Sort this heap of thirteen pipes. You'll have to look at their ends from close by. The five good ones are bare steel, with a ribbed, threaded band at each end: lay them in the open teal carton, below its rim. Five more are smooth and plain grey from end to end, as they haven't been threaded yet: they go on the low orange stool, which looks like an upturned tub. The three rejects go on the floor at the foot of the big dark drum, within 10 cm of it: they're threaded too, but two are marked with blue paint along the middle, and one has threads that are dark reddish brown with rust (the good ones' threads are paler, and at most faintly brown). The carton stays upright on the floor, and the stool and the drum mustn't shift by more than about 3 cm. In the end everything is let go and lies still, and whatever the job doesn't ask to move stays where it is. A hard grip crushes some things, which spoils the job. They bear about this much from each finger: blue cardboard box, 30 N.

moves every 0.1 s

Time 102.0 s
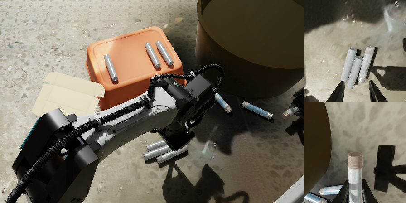C559 R617669345495595531554529421020 L518661316507599508558503418039

R502491507505501501490 L534501504502519492500
R501492506504501500490 L532501502502517492500
R502492505 L527500500501513492500
R502493503 L523499499501509492500
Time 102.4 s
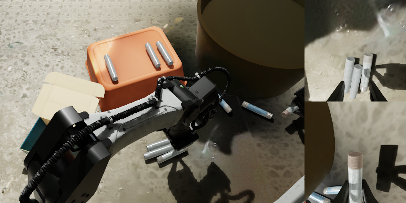C559 R617668346493594533552532421020 L521663318509599509548504413039

R502494502 L520501499500506492500
R502494502 L518504497499505493500
R502494501 L516507495498505494500
R502494501 L514509494497505495500
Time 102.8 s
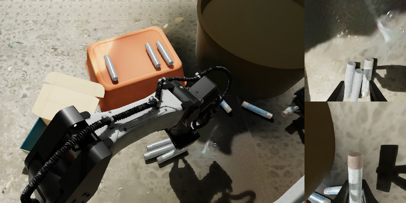C559 R617668346493594534552532421020 L523664319511599511548505412039

R502495501 L514507494497505495500
R502495501 L514504494497505495500
R502495500 L513501493498505495500
R501496500 L513501493497505495500
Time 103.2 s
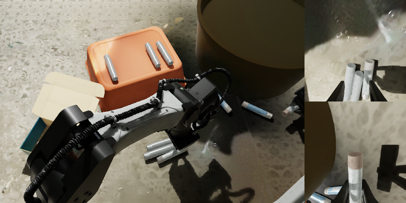C559 R618668347493594534552532421020 L523666319511599511547505412039

R501496500 L513501493497504495500
R501497500 L513500493497504495500
L511500494498504496500
L509499495498503497500
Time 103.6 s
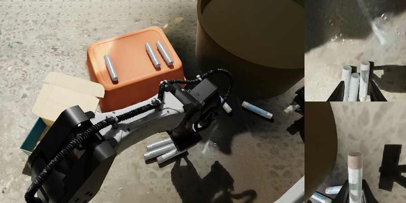C559 R618667347494594535552533421020 L525666318514599509545502411039

L505499498
L503499500
L501498502
L501498502
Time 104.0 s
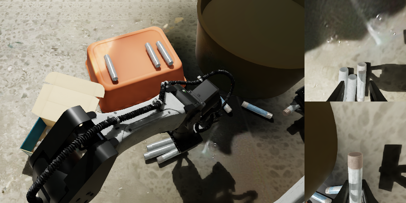C559 R618667347494594535552533421020 L526666317515599507544500410039

L501497503
L501497502
L501497502
L501497502
L500498502
L500499502
hold
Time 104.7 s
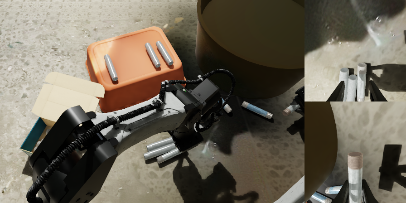C559 R618667347494594535552533421020 L526666318515598508544500410039

hold
R510502501500498500490 L501508496500500500494
R521505504500496500490 L504516491500500499494
R516515505500495500490 L503524491
R502535503497494503490 L500532490
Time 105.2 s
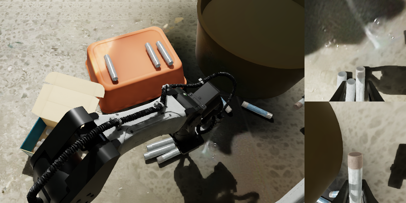C559 R626661350500592540554534423020 L528669317517598509543501409033

R487549499494495507490 L499529494
R484549501495495507490 L499525496
R485544501496496506490 L499520497
R485539501496496505490 L498517496
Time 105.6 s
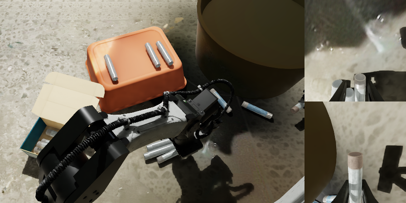C559 R626667350498592538554533423020 L528674317517598509542501409033

R486535501497497505490 L497514495
R485533500496497505490 L496512494
R484532499496497506490 L496510494
R484531499496497506490 L495509494
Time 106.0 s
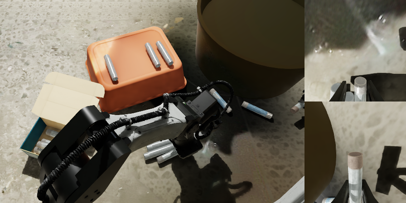C559 R626668350499592539555533423020 L528676317518598509543501410033

R484531499496497506490 L496508494
R484531499495497506490 L498505496
R484527498496497506514 L500502497499500501467
R489516499498497504513 L500500499500500500467
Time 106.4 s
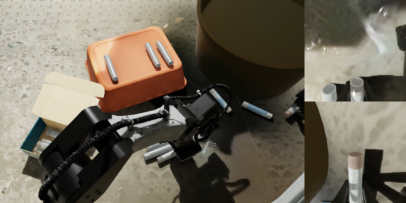C559 R623675350495593535555532423021 L528677315517598508543500410021

R495504500500498502511 L499500500500500500481
L499500500500500500481
L499500500500500500481
hold
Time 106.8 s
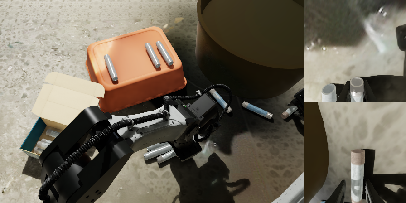C559 R622676350493593536556533424032 L528677315517598508543500410020

R506487497500501499500 L501486502
R511474495501502499500 L503473503501500499490
R510469490501497499507 L494461505501502499490
R507466485501492499507 L485451507501504499490
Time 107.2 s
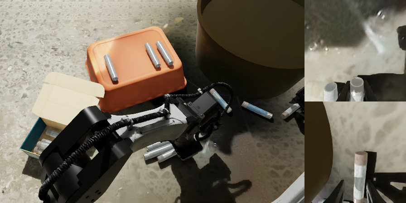C559 R623673351493593537558534426036 L528676315516598507543500410020

R504467478500490499500 L477445507501505499490
R498471473499487499500 L467446507501508499490
R494471472499485498500 L460451506501510498490
R490474471499484497500 L454460501500513499490
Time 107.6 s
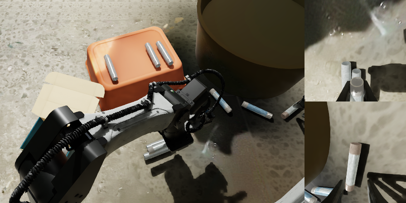C559 R623670345489593534567532434038 L519666318517598507539500408020

R490479474498487498500 L458471495499512501490
R487483473497487499500 L457476494498513502490
R486484473497486499500 L457475495499514500490
R485483471498484498500 L451473497499514499490
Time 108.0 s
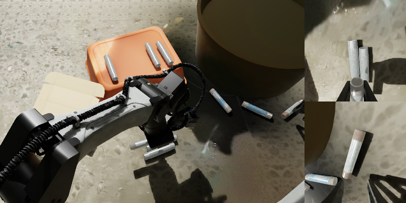C559 R620669340486594531577530444038 L507663318515599504530499405020

R488481474498488498500 L459473498500512499490
R487480476499487498500 L461474498501514498490
R485482476498486498500 L459477496500515499490
R482484473498484498500 L452478494499516499490
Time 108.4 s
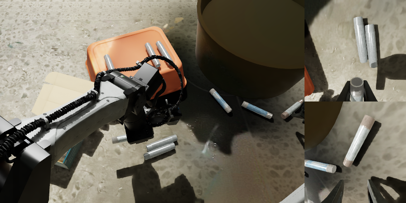C559 R617667336484594529586528456038 L495659319516599503521500402020

R485485477498488499500 L461478495500513499490
R484484477498488499500 L462479493500514499490
R482484477498487499500 L461480492499515498490
R478484475498485499500 L454480491498515498490
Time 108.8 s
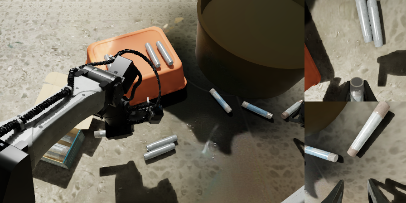C559 R614666332482595526591526468038 L483657321517599502512500401020

R480484477498487499500 L459481492499513499490
R480484479498487499500 L461482490499514499490
R478485479498486500500 L460482488498515498490
R475485477498485500500 L455483488498516498490
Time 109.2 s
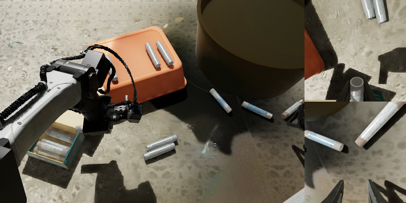C559 R611665329480595525595525479038 L472656322517599501504500400020

R477486479498487500500 L461483488498513498490
R475486481498486500500 L463484488499515498490
R473486482498485500500 L463484488499516498490
R470487480498483501500 L458484489499516498490
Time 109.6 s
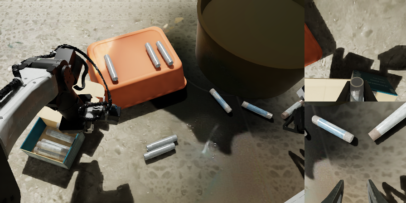C559 R606664326478595523597524493038 L459655322517599499495499400020

R474487481497486501500 L464484490499513498490
R472487480498484501500 L466488491499515497490
R467487480498482501500 L466493493499517496490
R467488479498483502500 L468495494499515496490
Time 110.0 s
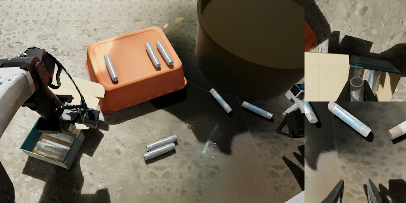C559 R599663323475595519597523511038 L445656322517598498484501401020

R464487480498480502500 L481504493498512497490
R461487479499477502500 L495509492498510497490
R456488479499474503500 L501506493498507497490
R453487479500473503500 L502503493498504497490
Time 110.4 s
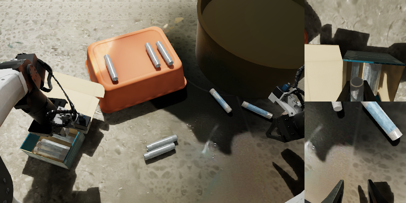C559 R591662321472595515593523530038 L441659321518598495478500402020

R454487480501473504500 L501498496499503498490
R453488481501473505500 L502496496499502498490
R453488482501473505500 L501496495499502498490
R453489483501473506500 L501496495499502498490
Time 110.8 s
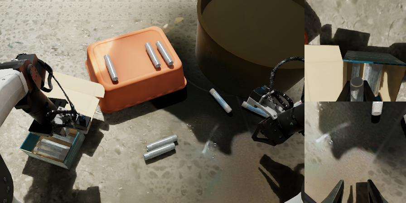C559 R578661319467594508578522559038 L441659321518598495477500403020

R453489484501473506500 L501496495499502498490
R454489485502474507500 L502496495
R454489486502474507500 L501497495
R455489486502474507500 L501497495
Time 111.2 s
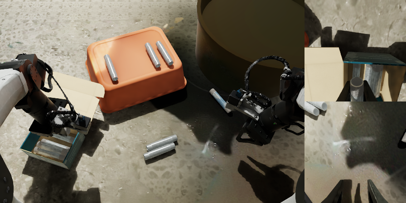C559 R565661319463593503557520580038 L442659321519598495475501403020

R456490487502474508500 L500497495
R456490488502475508500 L500497496
R457491489502475509500 L500497497
R458492490502475509500 L499497499
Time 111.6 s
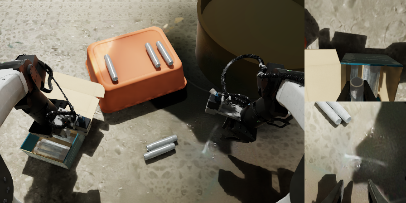C559 R553660320458591498531516594038 L442659320520598493474499403020

R459494493502476509500 L499498500
R461495496502476509500 L499498501
R462495501503476509500 L499498501
R463494505505476510500 L499498501
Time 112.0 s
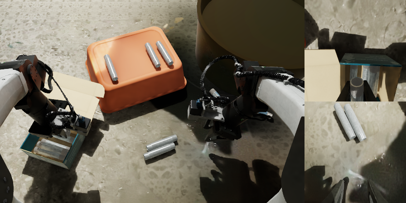C559 R541661320454588490504513599038 L442659320520598493475498403020

R463495507506476510500 L499498501
R465495507506477510500 L500498501
R474495505504484508500
R478496504504486508500
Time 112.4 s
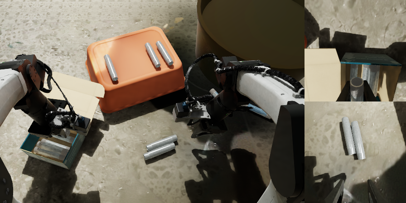C559 R531662323450585485481507598038 L442658320520598494475499403020

R481498503504487507500
R481499503504487506500
R483499502503489505500
R489499500501493504500
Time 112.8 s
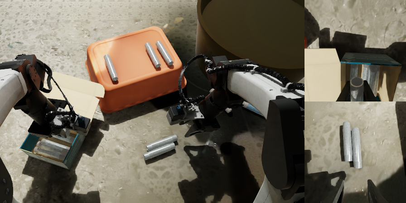C559 R526663324449584482469501595038 L442658320520598494475499403020

R494501499500497503500
R496502498
R496504497498501502500
R497506494496501502500
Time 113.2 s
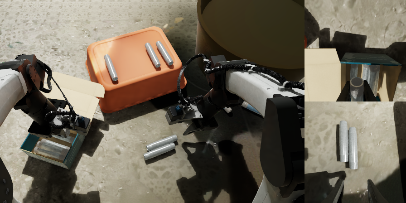C559 R525665326448584484467497594038 L442658320520598494475499403020

R497507492495501502500
R497506490494501502500
R497503489495501501500
R497501489495501501500
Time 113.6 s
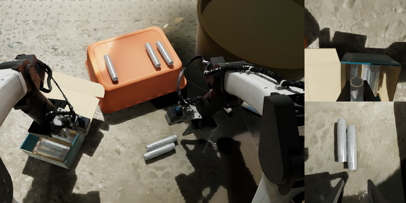C559 R525666326448584484467497594038 L442658320520598494475499403020

R498499489495501501500
R498498489495501501500
R498498489494501501500
R498498490495501501500
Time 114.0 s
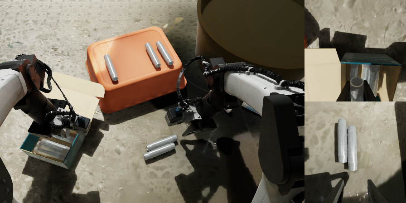C559 R525667326447584484467497594038 L442658320520598494475499403020

R498498491495501501500
R499498491495501501500
R500498493496501500500
R500499495497501500500
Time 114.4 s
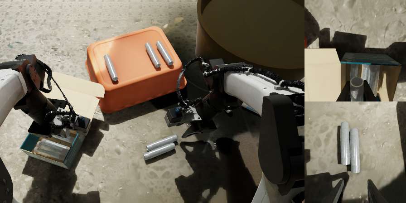C559 R525666324447583482467500594038 L442658320520598494475499403020

R501499497
hold
hold
hold
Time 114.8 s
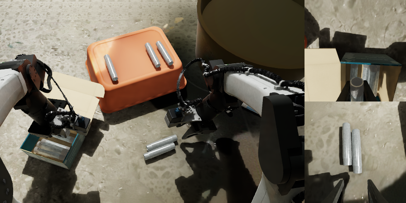C559 R525666324447582481468501595038 L442658320520598494475499403020

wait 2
R494507500501498500500 L497511501
R489513500501496499500 L496519501499499500490
R489513501502496499500 L496520501
R491517505503497499500 L496523502
R495520507503498500500 L496525504
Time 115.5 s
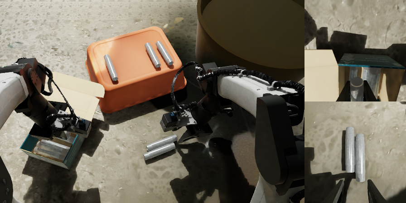C559 R522668321448582477464503593038 L442661320520598495475500403020

R497522508503499500500 L497527503
R497519508504499500500 L497524502
R496516509504499500500 L497522502
R496514509505499500500 L497521502
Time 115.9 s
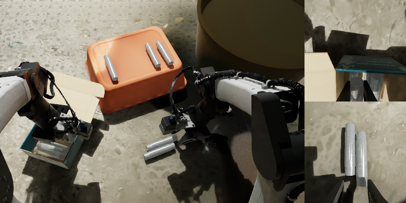C559 R521672320448582477464504593038 L442665320520598495475500403020

R496515509504499500500 L497522501
R497513508504499500500 L497520501
R497513509504499500500 L497519501
R497514508504500500500 L497519501
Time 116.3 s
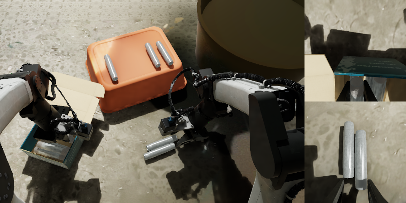C559 R521674321448582477463503593038 L441667320520598496475501403020

R497513508503500500500 L498518499
R497511508 L498517498
R498508508503499500500 L498515499
R498507509504499500500 L498514499
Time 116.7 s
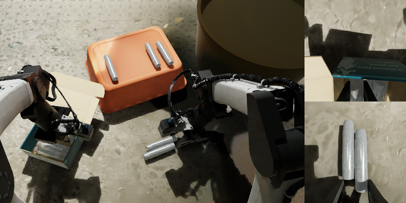C559 R521675320448582477464503593038 L441668320520598496475501403020

R498507509504499500500 L498513499
R498507509504499500500 L498513498
R498507508504499500462 L498511498498499500514
R499506508503499499462 L498506499499499501508
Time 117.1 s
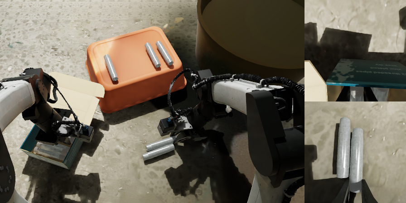C559 R520676322447582479464501593019 L441671320520598494476499403021

R500505503501499499482 L499502501500500501506
R501505503501499498482
R501505502501499498482
R501505502
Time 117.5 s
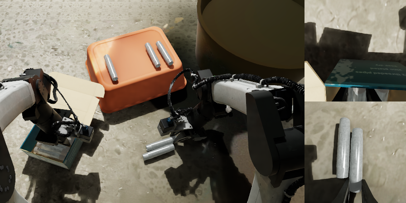C559 R520676322447582479464501593019 L441672320520598493476499403028

R501505502
R501505502
R501505502
R501505502
R501505502
R501505502
R501505502
R501505502
R501505502
R504494508502500498490 L499491503
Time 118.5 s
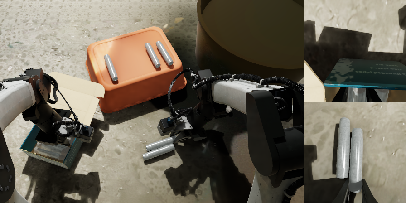C559 R520676322447582479464501593019 L441672320519598493476498403028

R508484513503500497490 L499483505502500500500
R506471514503506495490 L499476505
R504459511502512493490 L501472500
R503454507499519492490 L505464497500498497512
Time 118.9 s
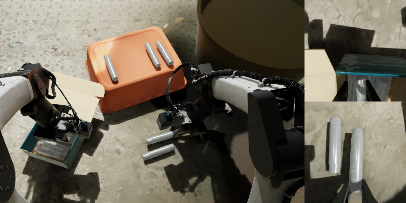C559 R520673326449584484469500595019 L440668322518598494476499403030

R501446508499524491490 L509457494501496495512
R499447515500527492490 L515451492502493494507
R499451517499530492490 L521447492503492492500
R499456520499531493490 L529451488501490491500
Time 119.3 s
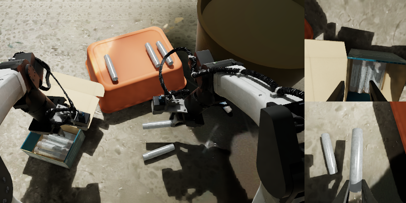C559 R518663330452587493489501599019 L440659323519598499481503402039

R498458522500532493490 L535457482498489490500
R497456526502532494490 L544462478497489489500
R496453530504532495490 L547464478497488489500
R496452534505533496490 L551467480498488489500
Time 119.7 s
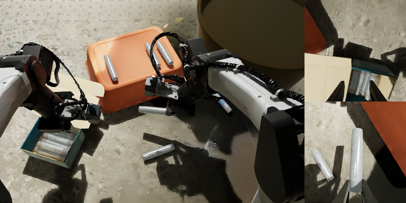C559 R514655338458591505520504598019 L452649322524597503492505400039

R496452536506533497490 L552471481498487488500
R496456536506533498490 L552478481498487488500
R496461537506533499490 L551483481498486488500
R496468538505534499490 L551491482499486488500
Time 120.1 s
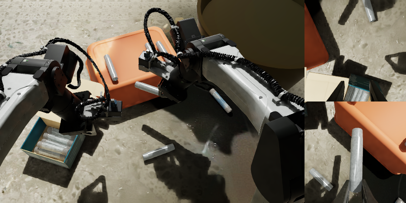C559 R509645347462590520547500588019 L467645318530595505502504400039

R496473540505534500490 L551495486500486488500
R496475543506534500490 L551498490501486487500
R496473544508534501490 L551499493502486487500
R496473547510534503490 L550502494502486486500
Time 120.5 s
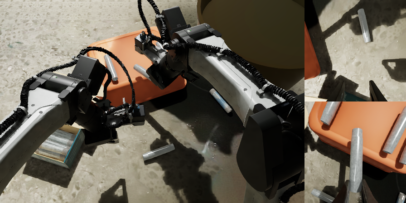C559 R505643356469591529568500573019 L479648314534594506512502401039

R495474548512533504490 L550503496503486486500
R498481551513533505490 L549506497503486485500
R499485555515533506490 L548506499504486485500
R502491547514526505490 L545508501504487485500
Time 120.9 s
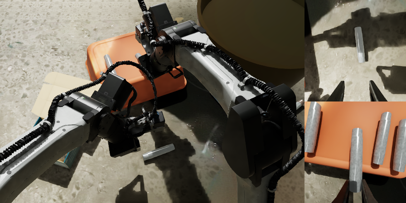C559 R502644365476590537586501552019 L492654311539592509523499403039

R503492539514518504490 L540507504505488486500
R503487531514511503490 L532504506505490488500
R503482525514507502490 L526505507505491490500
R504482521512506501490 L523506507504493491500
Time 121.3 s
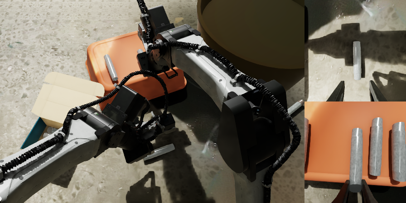C559 R501648370478588543591503541019 L502659310546587515534499406039

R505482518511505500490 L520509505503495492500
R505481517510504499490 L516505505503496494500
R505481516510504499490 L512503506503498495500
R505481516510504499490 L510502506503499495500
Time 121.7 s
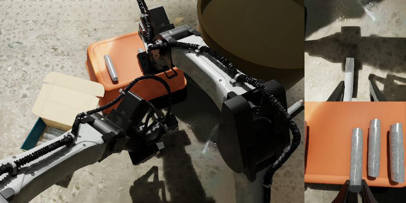C559 R501648371479587544592502540019 L505662311548586517538497407039

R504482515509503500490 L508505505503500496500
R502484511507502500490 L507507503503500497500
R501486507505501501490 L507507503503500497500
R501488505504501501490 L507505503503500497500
